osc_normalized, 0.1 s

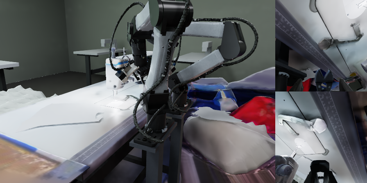R 138 -131 132, 39 11 -91, -84 44 -31, 21. L 160 -80 131, 10 -39 -91, 85 -45 28, 51. Camera -224 713 332, 44 -86 -27, -89 -46 1

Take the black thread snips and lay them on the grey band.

[0.000, 0.000, 0.000, 0.000, 0.000, 0.000, 0.82, 0.000, 0.000, 0.000, 0.000, 0.000, 0.000, -0.08]
